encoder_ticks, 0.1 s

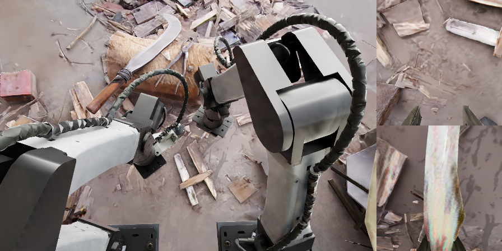R joints 17 124 57 -24 -1 50, 302 -75 60, -1 1 -100, -54 -84 0, 22. L joints -19 92 30 -25 0 34, 199 99 120, 6 -2 -100, -81 -59 -3, 44. Camera 63 11 725, 36 -3 -93, -3 -100 2
2240,3464,2699,1780,2038,2617,22,1827,3093,2388,1769,2052,2440,44

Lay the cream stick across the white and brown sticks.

2298,3335,2607,1761,2035,2821,0,2001,3145,2415,1891,2069,2438,45
